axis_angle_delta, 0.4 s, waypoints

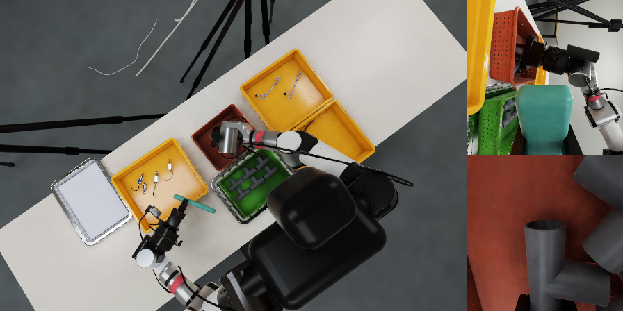R 452 -6 20, 19 2 -98, -98 -8 -19, 22. L 300 278 198, 56 -81 -18, 10 -15 98, 28. Camera 244 81 1271, 9 -6 -99, -58 -81 0

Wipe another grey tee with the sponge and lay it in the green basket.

right position: -0.1 0.1 1.0; rotation: 0.41 0.84 0.37 0.2; gripper: 0.0
left position: 0.0 0.0 0.0; rotation: 0.39 0.04 0.92 0.1; gripper: 0.0
